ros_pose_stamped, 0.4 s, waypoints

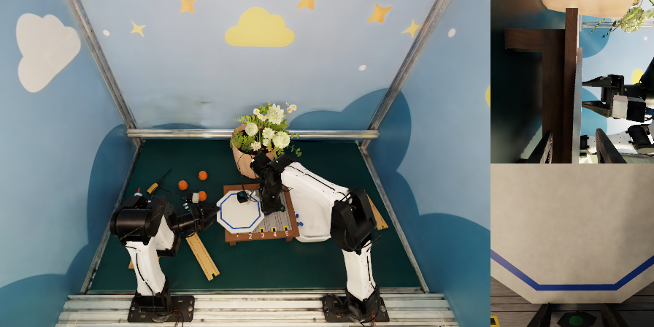R 319 -35 98, -1 10 -99, 100 7 0, 48. L 303 151 86, 41 -91 -8, 4 -7 100, 38. Camera -125 58 890, 64 -1 -77, 0 -100 2
right_pose: {position: {x: 0.3185, y: -0.0349, z: 0.0976}, orientation: {x: -0.680, y: -0.732, z: -0.035, w: 0.037}}
right_gripper: {position: 0.0476}
left_pose: {position: {x: 0.3026, y: 0.1513, z: 0.0858}, orientation: {x: 0.716, y: 0.157, z: 0.140, w: 0.665}}
left_gripper: {position: 0.0383}

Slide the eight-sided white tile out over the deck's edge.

right_pose: {position: {x: 0.3192, y: -0.0272, z: 0.1151}, orientation: {x: -0.676, y: -0.734, z: -0.046, w: 0.047}}
right_gripper: {position: 0.0485}
left_pose: {position: {x: 0.3025, y: 0.1513, z: 0.0859}, orientation: {x: 0.716, y: 0.157, z: 0.140, w: 0.666}}
left_gripper: {position: 0.0375}
